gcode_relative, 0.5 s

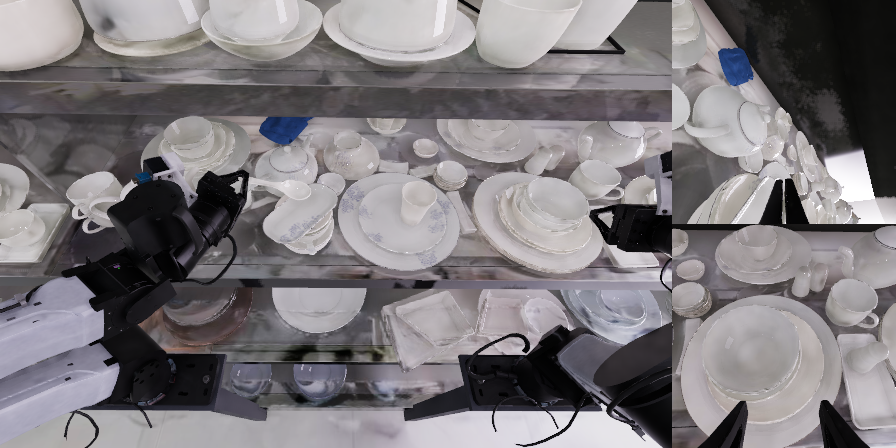R 235 -461 161, 79 -3 -61, -3 -100 2, 54. L 283 175 194, 95 -28 -15, 0 -48 88, 4. Camera -77 21 566, 58 -1 -81, 0 -100 1

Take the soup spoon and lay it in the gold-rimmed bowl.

T1 G91 G1 X-15.5 Y64.8 Z12.6 A0.2 B-0.9 C8.7 S39.9
T2 G91 G1 X-15.0 Y-19.9 Z2.2 A0.3 B1.5 C-4.3 S0.0
